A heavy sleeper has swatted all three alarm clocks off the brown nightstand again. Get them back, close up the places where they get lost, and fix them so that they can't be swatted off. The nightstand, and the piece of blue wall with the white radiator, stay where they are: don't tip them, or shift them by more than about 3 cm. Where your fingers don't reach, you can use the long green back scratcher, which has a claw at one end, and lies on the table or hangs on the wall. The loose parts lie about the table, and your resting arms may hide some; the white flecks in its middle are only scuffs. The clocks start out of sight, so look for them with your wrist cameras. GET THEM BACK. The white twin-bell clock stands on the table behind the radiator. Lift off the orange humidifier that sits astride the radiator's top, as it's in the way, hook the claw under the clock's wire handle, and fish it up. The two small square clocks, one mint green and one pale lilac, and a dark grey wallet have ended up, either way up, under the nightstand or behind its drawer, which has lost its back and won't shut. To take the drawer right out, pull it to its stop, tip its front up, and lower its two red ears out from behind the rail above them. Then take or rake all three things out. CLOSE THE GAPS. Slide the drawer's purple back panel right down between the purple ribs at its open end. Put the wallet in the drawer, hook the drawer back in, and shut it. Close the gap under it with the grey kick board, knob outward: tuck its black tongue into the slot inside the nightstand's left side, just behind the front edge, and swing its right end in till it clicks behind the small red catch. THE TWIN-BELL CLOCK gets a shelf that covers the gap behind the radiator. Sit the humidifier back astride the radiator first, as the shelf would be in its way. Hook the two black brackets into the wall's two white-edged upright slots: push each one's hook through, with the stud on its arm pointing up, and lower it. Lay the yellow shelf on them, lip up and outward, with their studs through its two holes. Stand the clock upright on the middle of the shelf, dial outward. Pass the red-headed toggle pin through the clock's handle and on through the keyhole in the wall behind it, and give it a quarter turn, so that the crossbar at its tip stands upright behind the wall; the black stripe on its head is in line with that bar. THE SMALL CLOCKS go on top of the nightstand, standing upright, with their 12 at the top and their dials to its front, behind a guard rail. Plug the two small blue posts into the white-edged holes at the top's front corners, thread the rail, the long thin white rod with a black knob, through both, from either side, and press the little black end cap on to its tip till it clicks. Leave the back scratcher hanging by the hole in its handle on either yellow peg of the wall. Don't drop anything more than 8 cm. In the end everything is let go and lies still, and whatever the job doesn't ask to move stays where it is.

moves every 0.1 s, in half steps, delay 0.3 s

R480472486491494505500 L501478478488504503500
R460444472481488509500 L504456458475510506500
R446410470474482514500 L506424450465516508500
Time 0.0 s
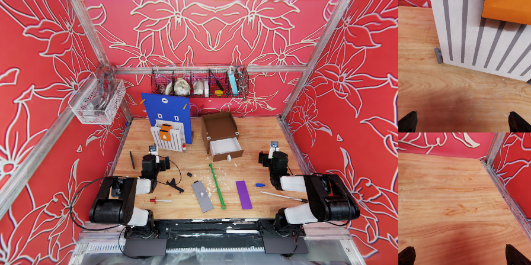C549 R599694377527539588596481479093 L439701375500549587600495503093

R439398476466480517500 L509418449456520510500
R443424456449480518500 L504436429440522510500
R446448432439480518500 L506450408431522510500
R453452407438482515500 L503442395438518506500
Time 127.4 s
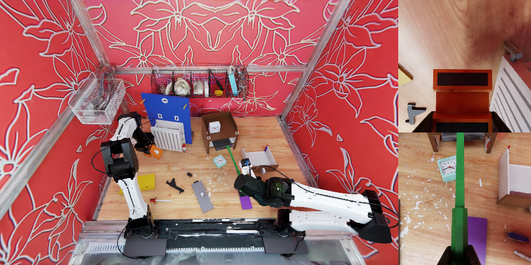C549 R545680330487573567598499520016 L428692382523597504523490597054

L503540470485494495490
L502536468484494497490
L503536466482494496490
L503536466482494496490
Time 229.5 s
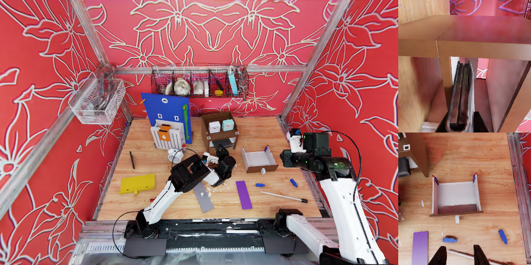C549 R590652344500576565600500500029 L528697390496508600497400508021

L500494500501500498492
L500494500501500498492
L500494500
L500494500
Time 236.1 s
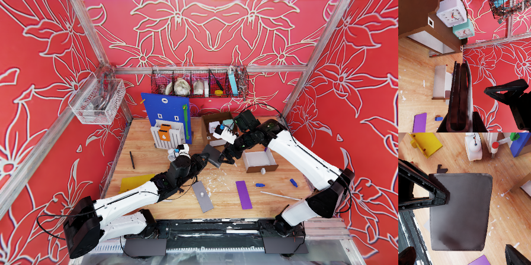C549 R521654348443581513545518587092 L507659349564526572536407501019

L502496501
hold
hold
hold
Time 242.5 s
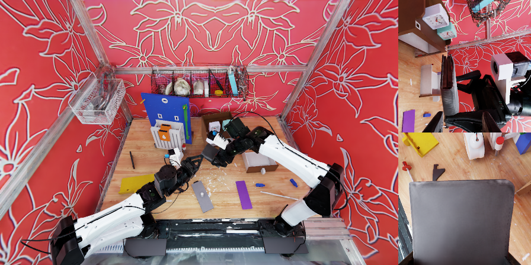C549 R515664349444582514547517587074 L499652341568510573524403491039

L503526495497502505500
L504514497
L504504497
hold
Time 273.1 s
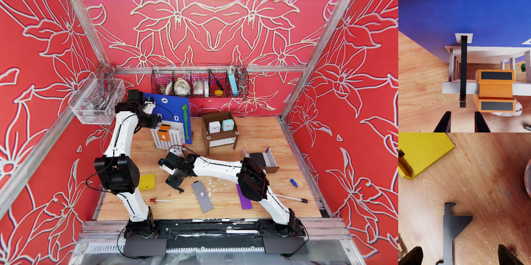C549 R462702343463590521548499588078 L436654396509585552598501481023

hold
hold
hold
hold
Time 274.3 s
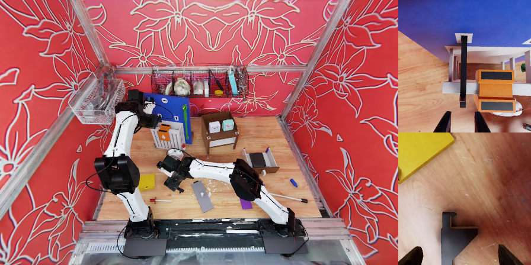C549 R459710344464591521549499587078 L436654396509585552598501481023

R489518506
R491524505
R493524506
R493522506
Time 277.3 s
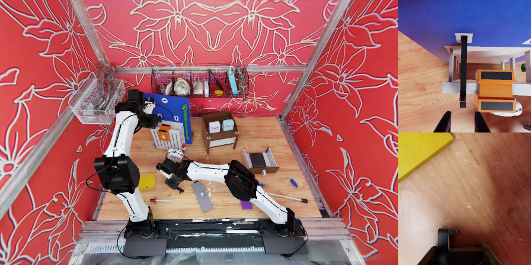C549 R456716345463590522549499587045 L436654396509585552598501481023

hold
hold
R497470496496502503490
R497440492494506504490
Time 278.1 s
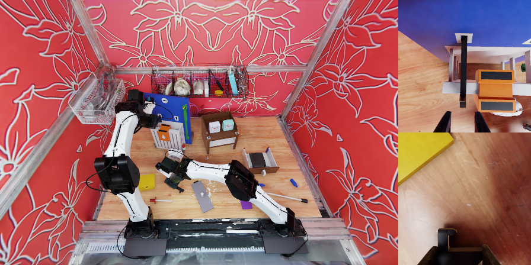C549 R456714345464591520550500587045 L436654396509585552598501481023

R554400536485536522490
R548410525486532520490
R553406525485534522490 L536474488503494495500
R561404526483538523490 L575450478506486487500
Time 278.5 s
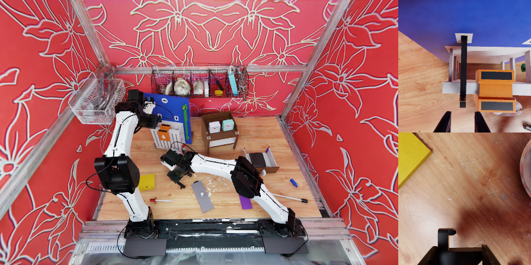C549 R462706349463591519562509578045 L436654396509585552598501481023

R567410522481538522490 L593444466508482484500
R563412521483536523490 L593438457511482481500
R557420516485534522490 L575446453511478481500
R538440504490524517490 L543468465507480486500
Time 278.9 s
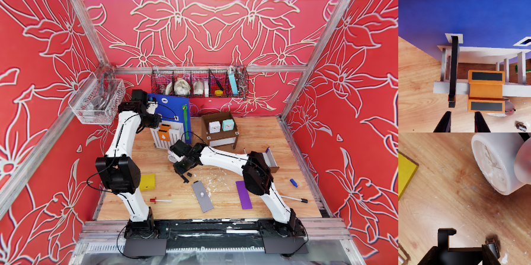C549 R470696354460590519574520565045 L442653395511585551598498482023

R539444503490522517490 L542484467504480486504
R543442502488524516490 L551490467505482485500
R555434506487528518490 L566488458507482481500
R543436507492522518490 L549480470508484484500
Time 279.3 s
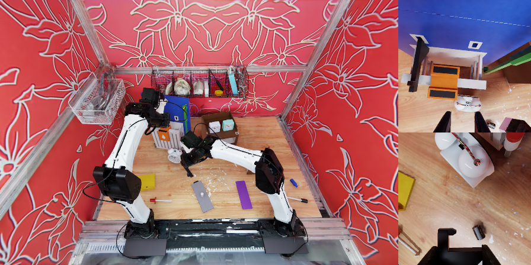C549 R478688358457588519581529550045 L456645388515581556599491488024

R545436503492522518490 L543476469511484481500
R545442499492522518490 L545482466509484480500
R554444499489526519490 L555488453508484477500
R545448499492522516490 L548484463508488482500
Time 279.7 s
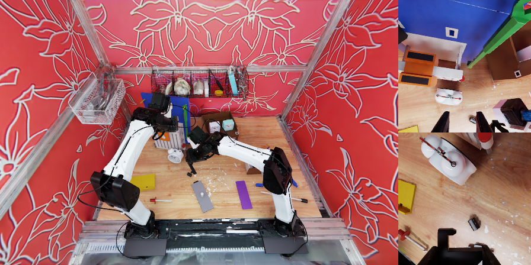C549 R485683360454587519585536538045 L466645381518580557598484492027

R545444499492522518490 L544484463508484477500
R546446495491524520490 L545488461507482475500
R556448493487526518490 L552494449507480470500
R546452495492522516490 L542490462507484475500
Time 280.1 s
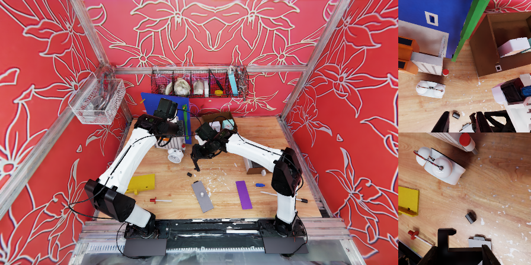C549 R492678361452585520587543525045 L475644374523577559597475495027

R545448494492522518490 L538488462506482472500
R549452490489524519490 L538492461506480468500
R557452487488526521490 L544500448505480465500
R567448489491528520490 L550500440503482460505
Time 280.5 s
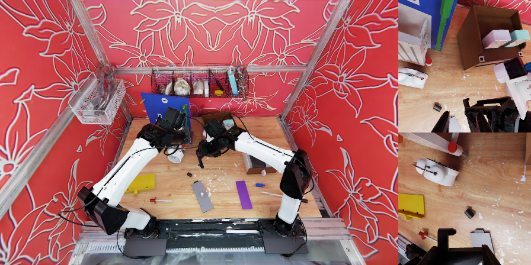C549 R499673361449584521586549512045 L483644365529574561593464499027

R569448488493528519490 L546496444502480457505
R561452489496524518490 L539498454502480459500
R540466490498516514490 L538502456498482457500
R520478490500508509490 L538504461497482459500
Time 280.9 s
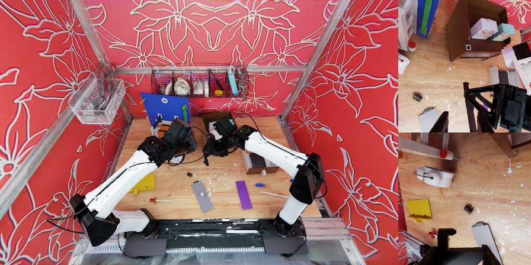C549 R507668361447582523583555497045 L491646354537569562587451504030

R507488490501502507490 L537504464496484461500
R506490492 L524498482499486469500
R506488492 L520500494498486475500
R505484494504500506490 L522502501501488478500
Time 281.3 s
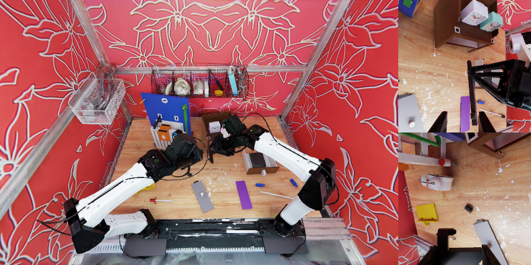C549 R513664361445580526580559489045 L498649344546564562577436509031

R504482497505500504490 L525506498500492482500
R502484501505500504490 L521508497501494485500
R499492502 L518504500500494487500
R498496504 L516504499501494487500
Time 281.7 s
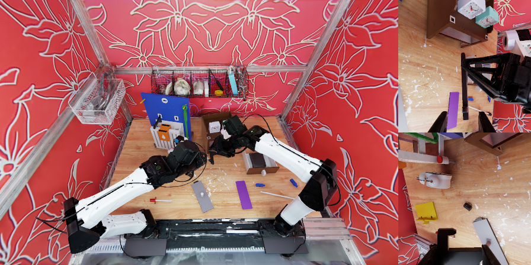C549 R514665359445580525580559489045 L501651341550560562569429514031

L515504501501494489500
L515504501501496489500
L513504501502496490500
L510502502503496493500
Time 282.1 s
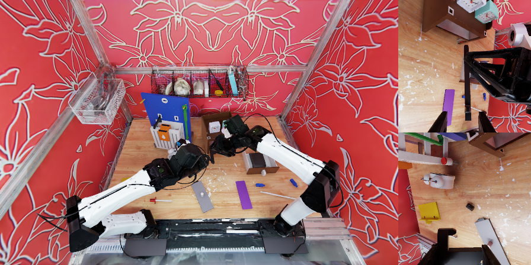C549 R514663360444578527579560490045 L504653340553559561565426516031

L505500503503496495500
L502496505504496495500
L500496504504496497500
L500498504
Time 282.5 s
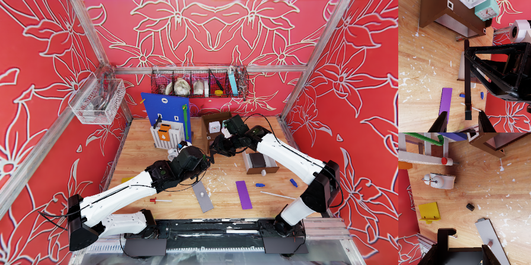C549 R514663360444578527579561490045 L506654339555558561563424516031

L500498504
L500498504
hold
hold
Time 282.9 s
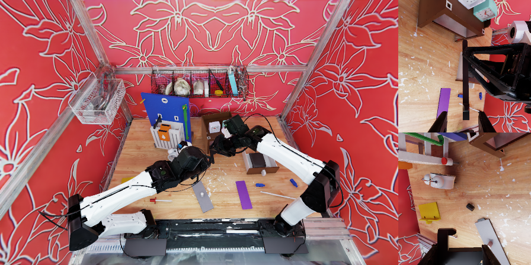C549 R514663360444578527579561490045 L506654339555557561562423517031

hold
hold
hold
L512508512499500497500
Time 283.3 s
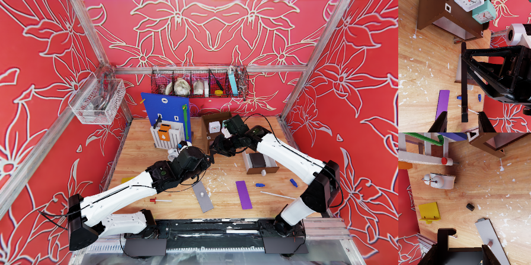C549 R514663360444578527579561490045 L506653340554556563561422516031

L521512521
L528516529497502496500
L529516527
L524510524498504495500
L518502517500504496500
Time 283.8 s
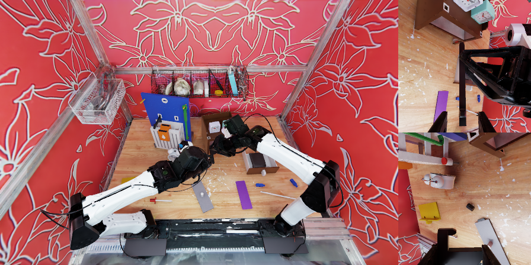C549 R514663360444578527579561490045 L508654341555555563561422516031

L513504515
L509510513
L509516513499502502500
L507520514498502504500
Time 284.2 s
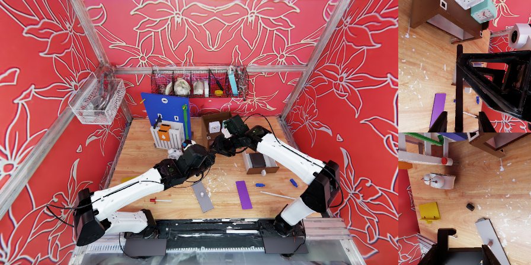C549 R514663360444578527579561490045 L511656344555555562559421517031

L507520514497502505500
L504516511
L503510508
L502506505
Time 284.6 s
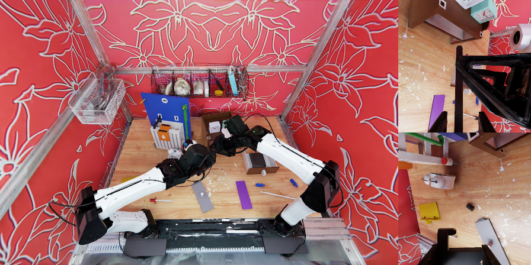C549 R514663360444578527579561490045 L512658345555555562559421517031

L502504505
L502504505
L502504505
L503504504
hold
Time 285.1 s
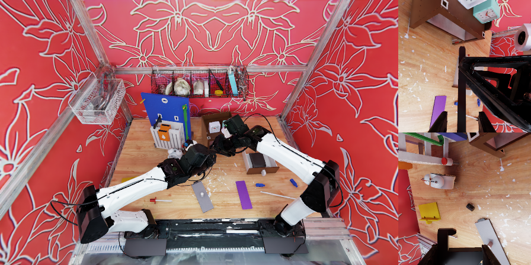C549 R514663360444578527579561490045 L512659346555556562560422518031

hold
L500496500
L499496502
L499496502
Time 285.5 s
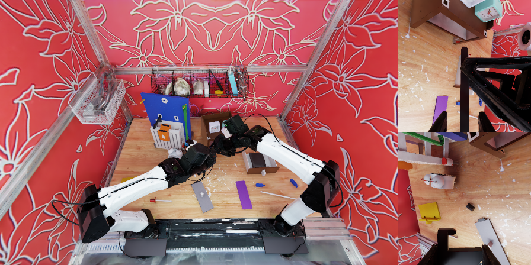C549 R514663360444578527579561490045 L512660346555557561561423518031

L499496502
L500496500
L500496500
L500496500501500498468
L500496500501500498468
L500496500501500498487
L500498500498498499493
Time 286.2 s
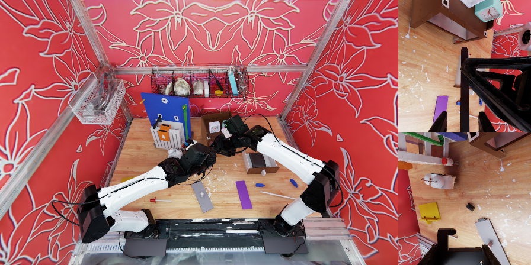C549 R514663360444578527579561490045 L512660347555557561561423517022

L500498500498498499493
L500498500498498499493
hold
hold
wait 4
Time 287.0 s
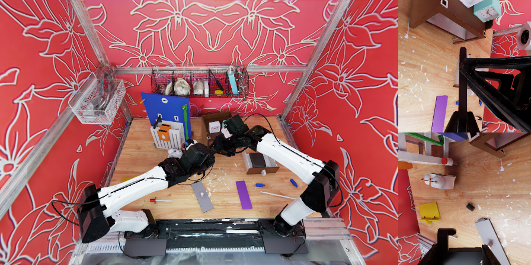C549 R514663360443578527579561490045 L513659347555557561561422517008

hold
R503502499500500500516
R503502499500500500516
R503502499500500500514
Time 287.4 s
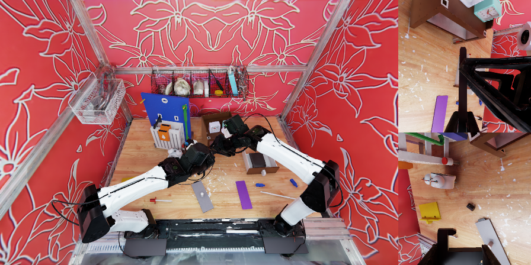C549 R514663360443578527579561490045 L513659347555557561561423517008

hold
hold
hold
R526468488508504506500
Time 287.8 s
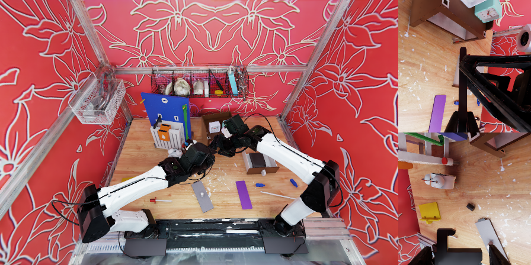C549 R514663360443578527579561490059 L513659347555557561559422519008

R551432475516508512500
R547434476516506512500
R528448482513504510500
R506488492
R499516497
